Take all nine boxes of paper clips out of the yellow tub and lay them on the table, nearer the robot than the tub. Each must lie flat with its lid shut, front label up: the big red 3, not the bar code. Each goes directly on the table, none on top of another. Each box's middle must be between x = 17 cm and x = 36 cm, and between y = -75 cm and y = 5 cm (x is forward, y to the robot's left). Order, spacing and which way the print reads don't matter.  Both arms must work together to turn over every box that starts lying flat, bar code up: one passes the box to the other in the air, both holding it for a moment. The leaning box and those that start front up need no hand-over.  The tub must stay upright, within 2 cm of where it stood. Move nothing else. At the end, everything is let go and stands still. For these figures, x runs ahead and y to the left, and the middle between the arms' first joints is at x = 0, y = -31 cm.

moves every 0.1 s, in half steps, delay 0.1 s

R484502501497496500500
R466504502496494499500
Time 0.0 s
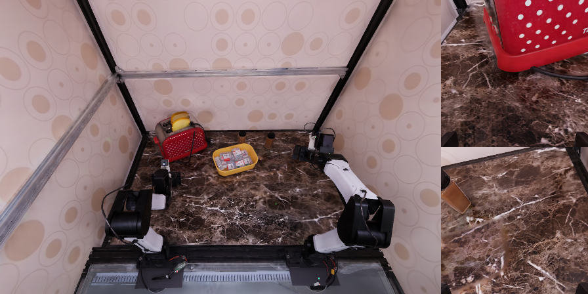C550 R601680393507571570598508482093 L429710385481547586598512516094

R422512506487484498500
R380516511483476497500
R350518515476472495500
R344514515475472494500
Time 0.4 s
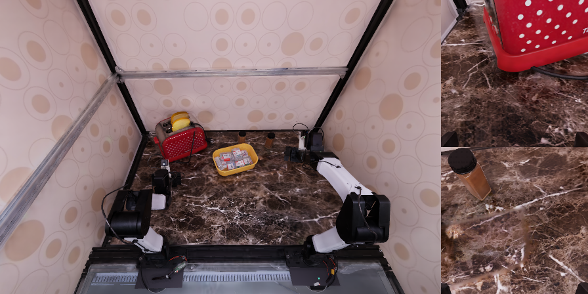C550 R587683393500576565599507492093 L429710385481547586598512516094

R343512513473472493500
R344518509473472493500
R346522505472472491500
R346524502469472491500
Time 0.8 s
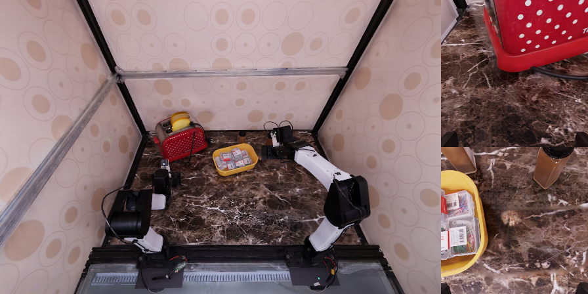C550 R558686396489583554599505512093 L429710385481547586598512516094

R354524502469474491500
R361524498472476491500
R398522490475482491500
R430518485479486493500
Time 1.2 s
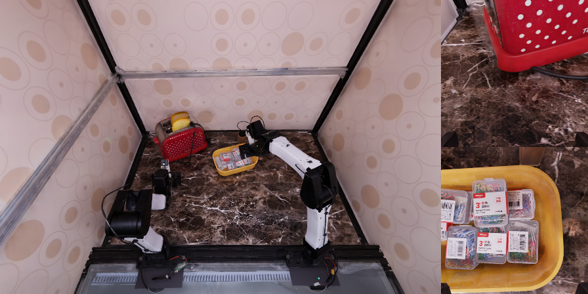C550 R533689399485589542596504527093 L429710385481547586598512516094

R471510484483494494500
R492504486489498497500
R500502489493500498500
R500502492
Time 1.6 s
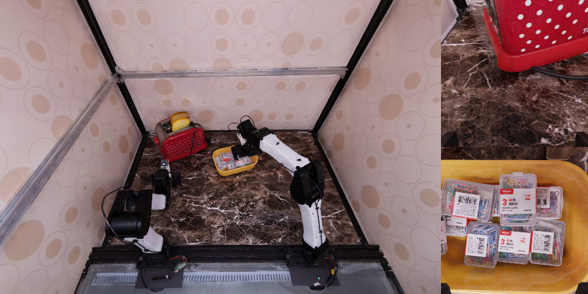C550 R526691398485592535595503532093 L429710385481547586598512516094

R499502496
hold
hold
hold
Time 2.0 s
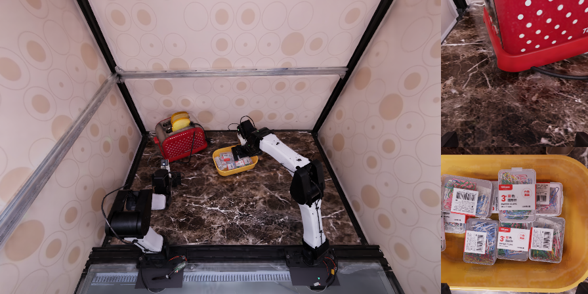C550 R527691397486593534595503531093 L429710385481547586598512516094

hold
hold
hold
hold
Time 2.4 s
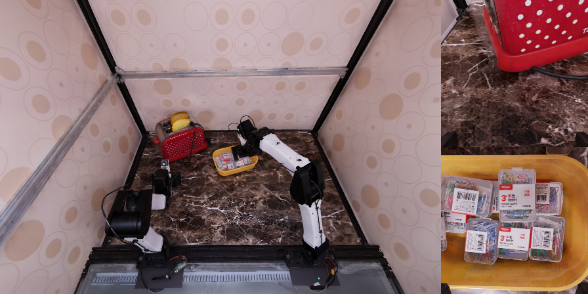C550 R527691397485593534595504531093 L429710385481547586598512516094

hold
hold
hold
hold
R497498503503492500469
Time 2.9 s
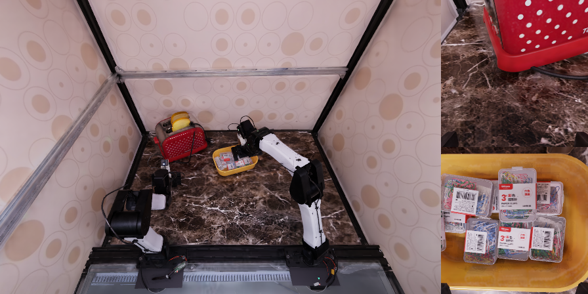C550 R527692397485593534595504531093 L429710385481547586598512516094

R493498504506486500469
R484500510513468499482
R476502515518450499500
R470506518524432499500
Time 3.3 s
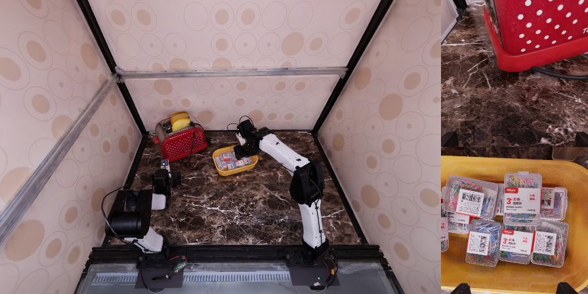C550 R525692398483592535592503538063 L429710385481547586598512516094

R464500518530420499500
R463494522535414502500
R461488526538412502500
R459484526540410503500
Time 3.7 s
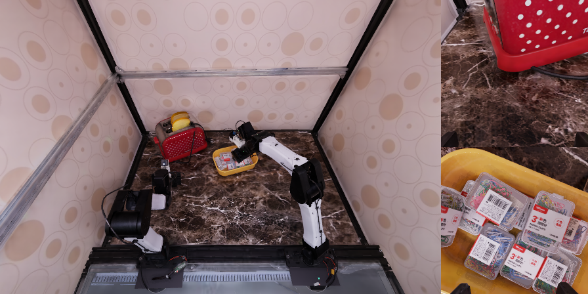C550 R521695399471589535573497568063 L429710385481547586598512516094

R456486526541408502500
R453498523538406502500
R450508523537406501500
R449508525537408503500
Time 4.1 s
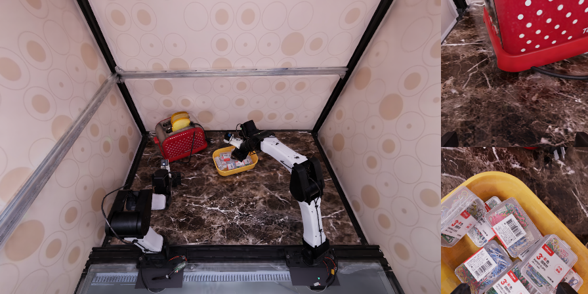C550 R516695402455583533540485591063 L429710385481547586598512516094

R447504523537408503500
R445508520531418503500
R446516516527428502500
R455526505514448500500
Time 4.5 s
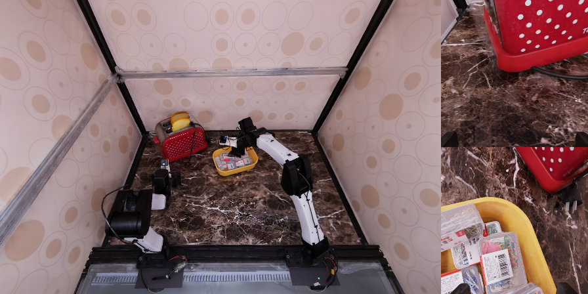C550 R509696408442577527502469595063 L429710385481547586598512516094

R466532497506466500500
R479522490500480500500
R489512486499488501500
R492500486499490501500
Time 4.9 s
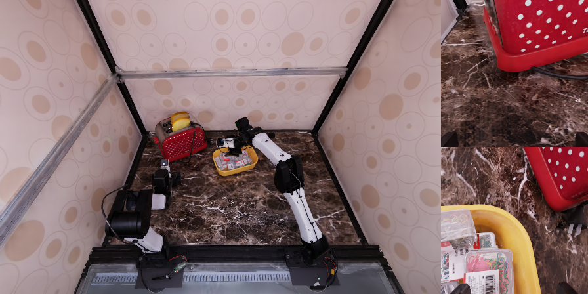C550 R505701411439576522488464593063 L429710385481547586598512516094

R492498489499492501500
R492498489499494501500
R492502489497494503500
R493506487496494501500
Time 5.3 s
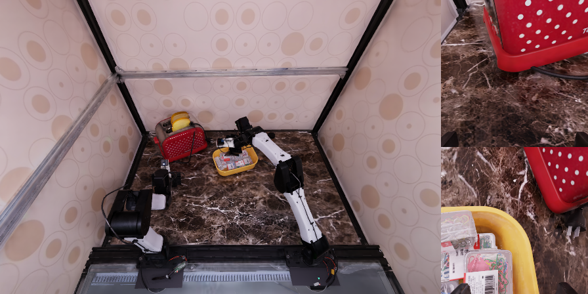C550 R505700411438576521487463592063 L429710385481547586598512516094

R495508489
R497508491
R497506497
R499502499
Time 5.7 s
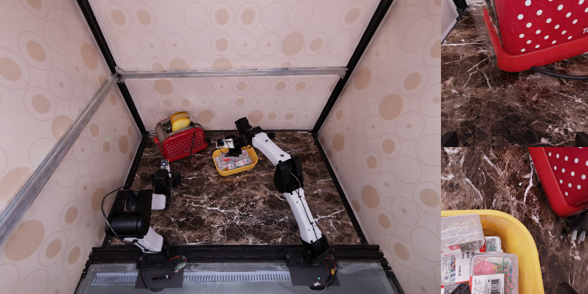C550 R504701409438576519485465592063 L429710385481547586598512516094

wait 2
R500496503
R500496503
R500496503
hold
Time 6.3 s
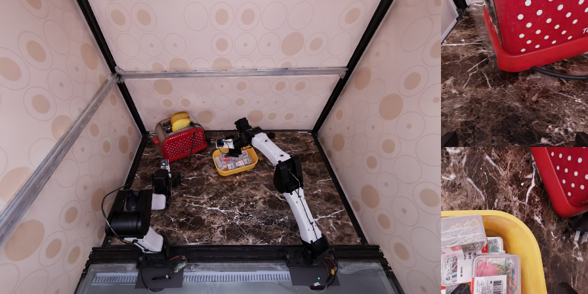C550 R504701409438576518484465592063 L429710385481547586598512516094

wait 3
R500506500
R501514499499500499500
R503530497496498496500
R503542497492496494500
R503542497492496494500
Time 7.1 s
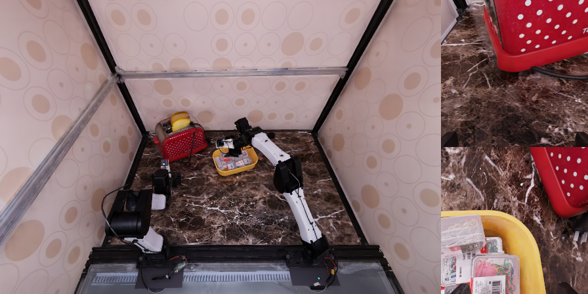C550 R504702409438576518484465592063 L429710385481547586598512516094

R503538494492496494500
R506528492493498496500
R504514496
R503512497
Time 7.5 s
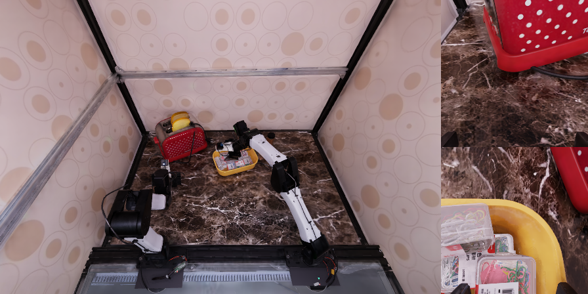C550 R504708409440579514482470594063 L429710385481547586598512516094

R503518497
R503524497
R503522497
R501518499
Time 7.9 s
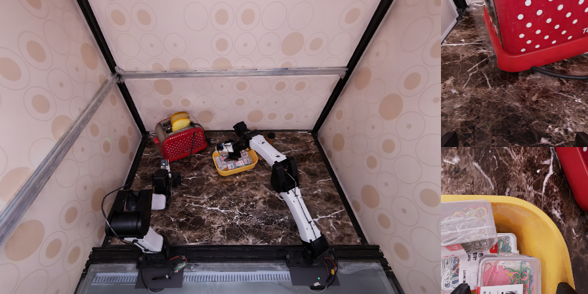C550 R505710408440579513482471594063 L429710385481547586598512516094

R500514500
R501514499
R503510497
R501504499
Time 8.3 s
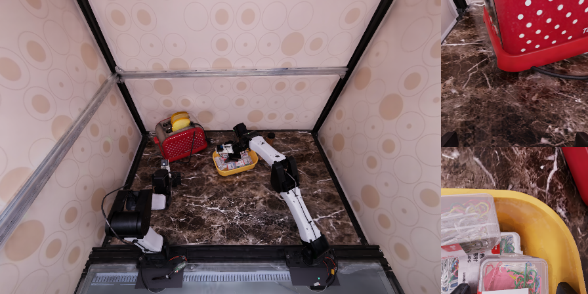C550 R505712408440579513482471594063 L429710385481547586598512516094

hold
hold
hold
hold
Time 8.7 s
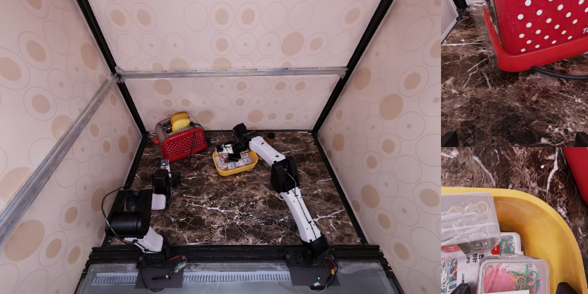C550 R504713409440579513482470594063 L429710385481547586598512516094

R506500497
R506500497
R507500496
R509500497
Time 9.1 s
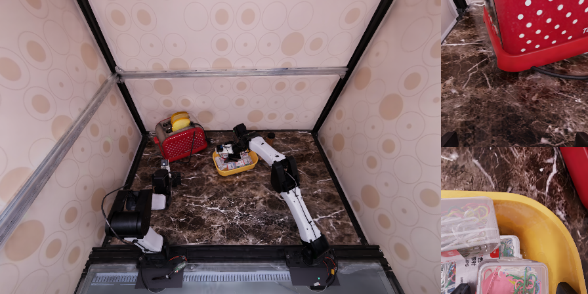C550 R504713409439578513482470593063 L429710385481547586598512516094

R506502497499500496460
R506504497499500496460
R504502501500500497460
R503500503501500499460
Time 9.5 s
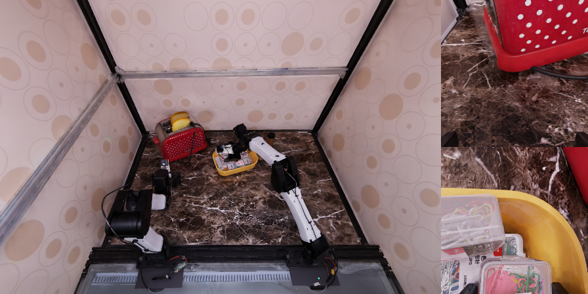C550 R504713408439578513481470594052 L429710385481547586598512516094

R503484503503502500460 L500484500
R503470503506504503490 L500470500
R503446503506504503490 L506428500501504499500
R504422504508504503490 L511386503506508497500
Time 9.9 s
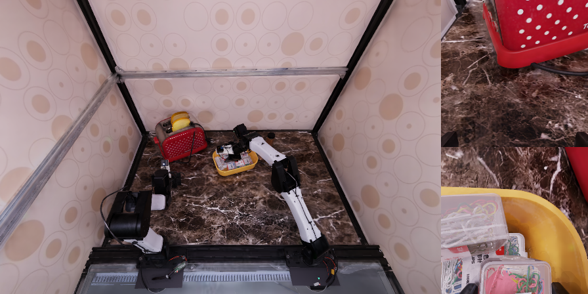C550 R505713407440579512481471594052 L429710384481548585598512516094

R507382499510510516490 L550386497510530493500
R514340492512516527490 L584416483509550489500
R516338473497530542490 L611470468502570484500
R508350468484542555490 L626490464502580484500
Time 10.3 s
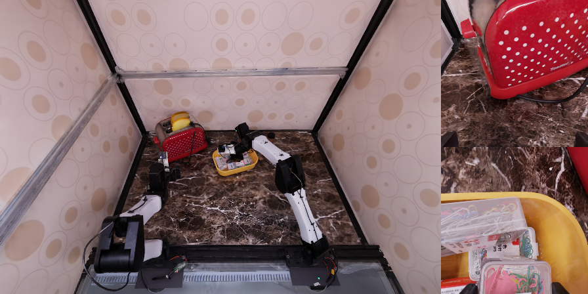C550 R508705402440579512485474595052 L435691385494540591600506504094

R501388466466550563490 L631492460506586483500
R496420467454554564490 L631482460510588482500
R491432470449554566490 L631470462516590479500
R488426473449556566490 L629460461522592479500
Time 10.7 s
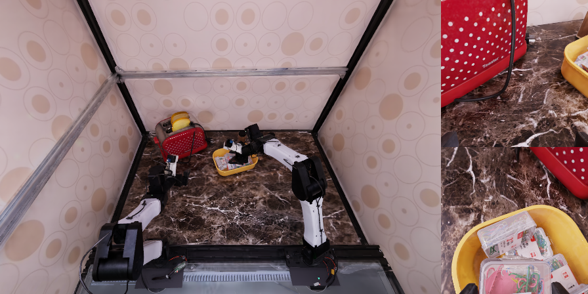C550 R511695392429569514514494599052 L454691380533539586594496466094

R488412476454556567490 L628460462523592478500
R489402480455558569490 L626454461526592478500
R488400481456558570490 L628444460530592476500
R488404481456558570490 L625432462534592475500
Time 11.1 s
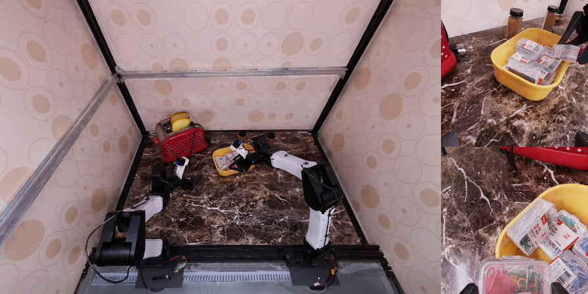C550 R513693384421558519542529586052 L473691374569530565571486431094

R489406480456558570490 L624428461536590474500
R486406477456558570490 L621430458536588474500
R489404477458558569490 L611434456532582475500
R493402479458560569490 L600440456529576478500
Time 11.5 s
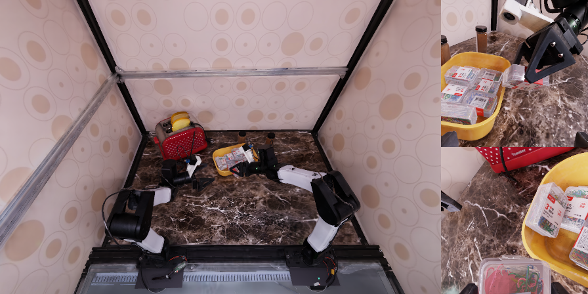C550 R514690376416546529553562557052 L493685369594514532534487407094

R499404482461560566490 L573448466524558482500
R500406480461560563490 L551458473519544485500
R502410484467556557490 L526470481513526490500
R503416489471552553490 L511476489510516493500
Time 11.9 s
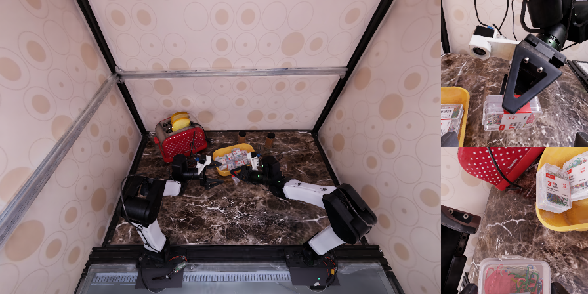C550 R515685368417537542549584522052 L505680364600503505505493400094

R504424499481542546490 L504480496507508496500
R504434504488534539490 L503484500506506497500
R503440514497524531490 L501488501
R500442517504516524490 L503490503
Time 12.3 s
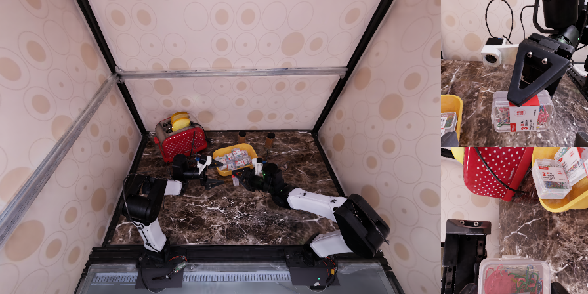C550 R517682364421534551539592499052 L506679362600502501501495400094

R495442518511510520490 L503492503
R494442517514506517490
R494442514515504516490
R493442513515504516490
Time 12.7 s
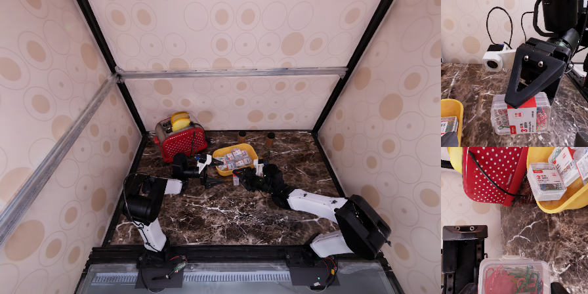C550 R518682364423533554536593494052 L506677363600501500500497400094

R491446511517502514490
R493454510514502512490
R494468508510500507490
R496478507507500504490
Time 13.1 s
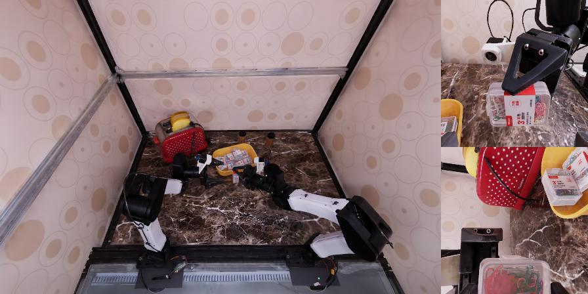C550 R517677365422527556532595498052 L506677363600501500500497400094

R496486504
R497488503
R497492503
R499496501
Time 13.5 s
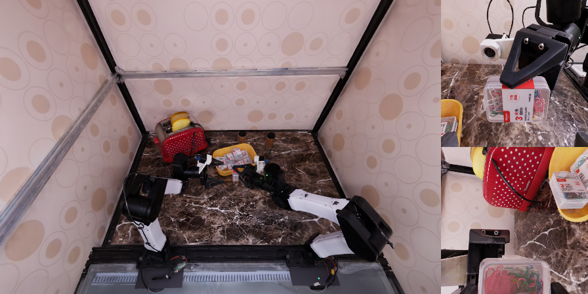C550 R517675366422524557530595500052 L506677363600501500500497400094

hold
hold
hold
R500504500
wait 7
L506502500
R500504500 L514502500
L533500499
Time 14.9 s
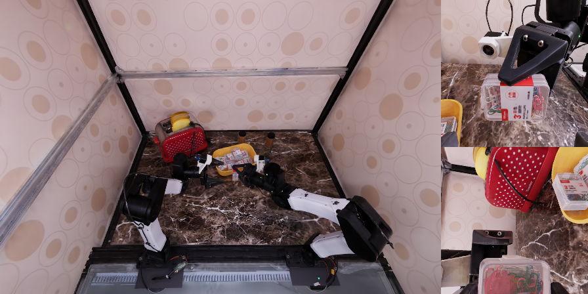C550 R517675366421524557530595501052 L507677362600501499499497400094

L545500501500500497500
L540500503
L534498506
L525494509501494499500
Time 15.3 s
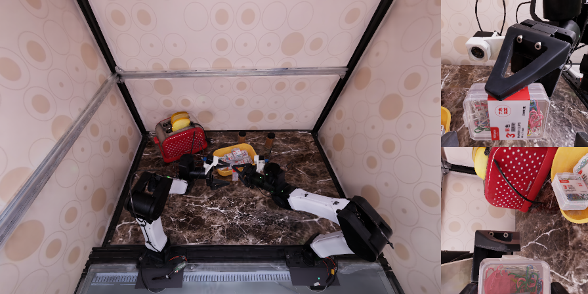C550 R517675366422524557530595501052 L513679361600501496496495400094

L525490509503494497500
L522494509503496497500
L518498507
L513496507
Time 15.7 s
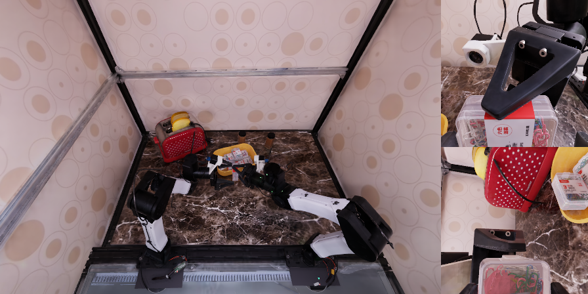C550 R517675366422524557530595501052 L518678361600501497497496400094

L514492506
L515492507
L514496506
L508498506
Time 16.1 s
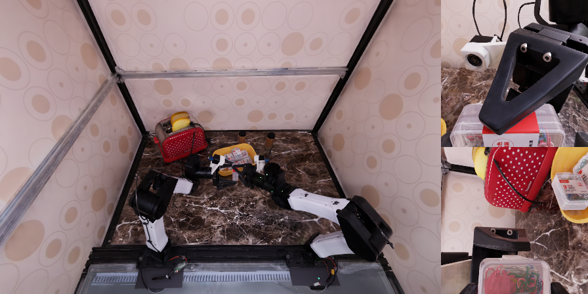C550 R517675366422524557530595501052 L520678361600500497497496400094

L503498506
L500496506
L499496504
L499496504
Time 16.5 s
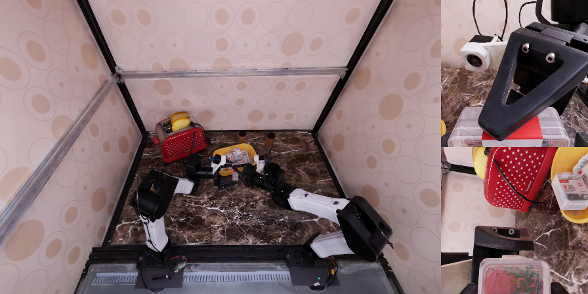C550 R517675366422524557530595501052 L521678362600500497497496400094

L499496504
L500496503
hold
hold
hold
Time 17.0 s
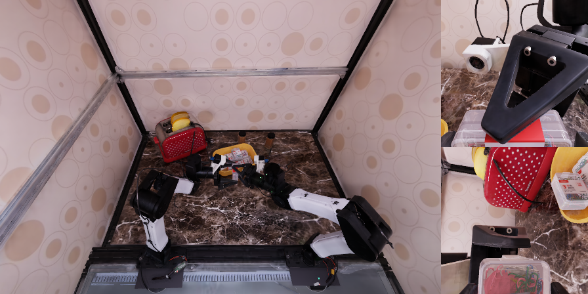C550 R517675366422524557530595501052 L521678362600500498498497400094

L500500500500500500460
L500500500500500500460
L500502500500500500460
L500500497500500500460
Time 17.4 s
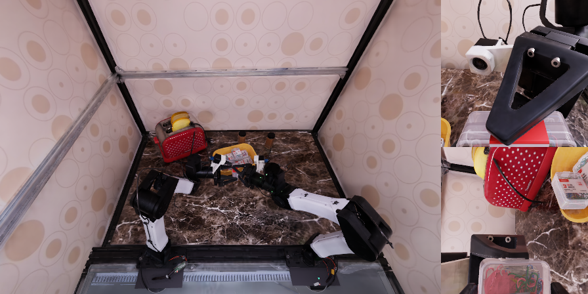C550 R517675366421524557530595501052 L521677363600500499499497400068

L500502497500502500460
L500502497500502500460
hold
hold
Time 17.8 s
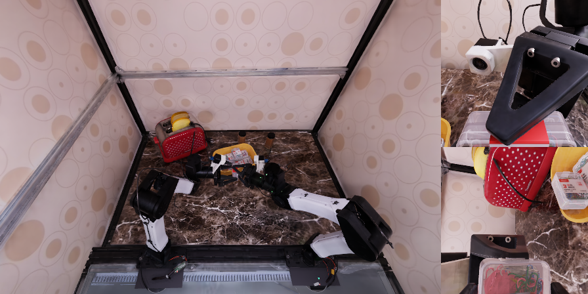C550 R517675366421524557530595501052 L521677363600500499499497400068

hold
hold
R501500499500500500514
R501500499500500500511
R500500500500500500510
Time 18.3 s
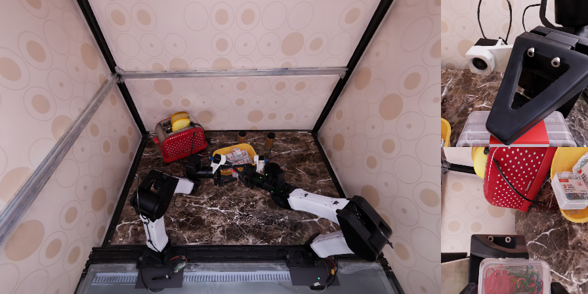C550 R517675366421524557530595501057 L521678363600500499499497400068

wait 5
R516500499
R530500499
R561506508499498490500 L483498500
R586514517500494480500 L469498500
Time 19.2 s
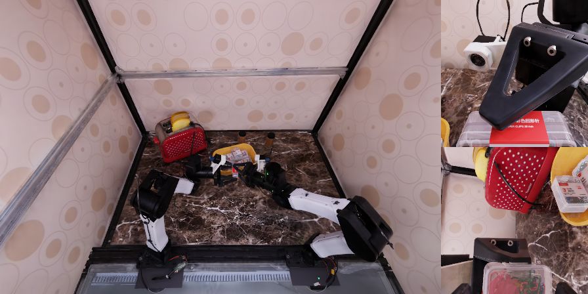C550 R519674367422524558530595501062 L521678362600500499499497400068

R566536536498486455500 L456512487500498523490
R527550551498476435500 L448524475501498544490
R489554563498468421500 L457532458502498568490
R482572562496466412500 L467548451502502585490
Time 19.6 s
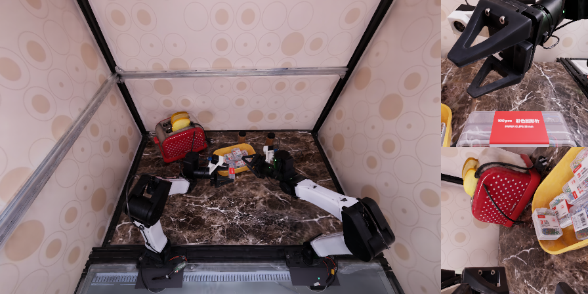C550 R528673378427535559547588505062 L517678361600509499499497400068

R491590556492470405500 L473578446496498602490
R501594555492472402500 L469594433491498617490
R505592554492474399500 L466594416491502626490
R505590551492474399500 L457586413494502629490
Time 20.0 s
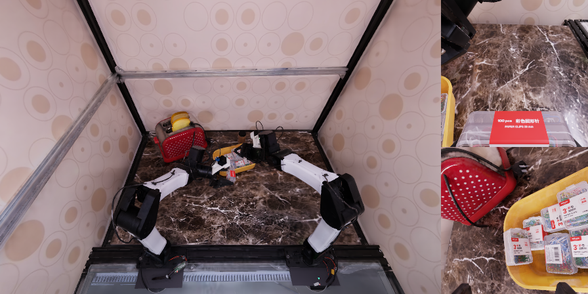C550 R522678394439561551576563516062 L516684358591541501502499400068

R509592555492476399500 L446582419495500624490
R516596560492478399500 L436582431495496619490
R525602560490482412500 L433584442495494613490
R530606557487484423500 L437586452497492612490
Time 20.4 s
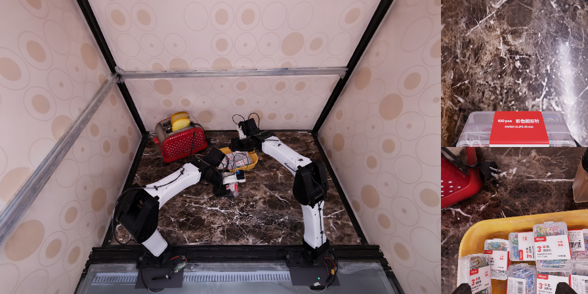C550 R517686410464579549593525527062 L515694347556583499497501400068

R535596533485490445500 L437598455496490605490
R534580515485494464500 L438602459500488598490
R533558491485498476500 L442594475500488569490
R523532489489498486500 L451580489502488545490
